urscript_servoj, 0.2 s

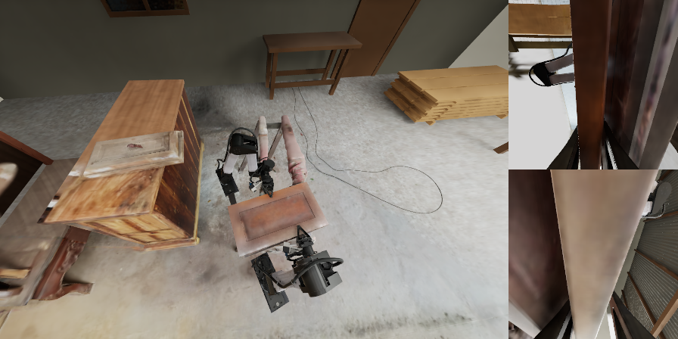R joints -8 110 13 76 -86 -117, 245 -175 826, 20 98 -2, -10 4 99, 40. L joints -23 110 24 66 82 109, 196 47 834, -26 -96 -5, 0 5 -100, 26. Camera -45 -250 1667, 23 51 -83, 91 -42 0
servoj([-0.1424, 1.9218, 0.2348, 1.3226, -1.5040, -2.0345]) # right
rq_move(143) # right
servoj([-0.3942, 1.9222, 0.4255, 1.1482, 1.4361, 1.9073]) # left
rq_move(183) # left

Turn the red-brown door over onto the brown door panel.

servoj([-0.2990, 1.9782, 0.2451, 1.3595, -1.4589, -1.9571]) # right
rq_move(140) # right
servoj([-0.3841, 1.9658, 0.4184, 1.1921, 1.4054, 1.9584]) # left
rq_move(206) # left
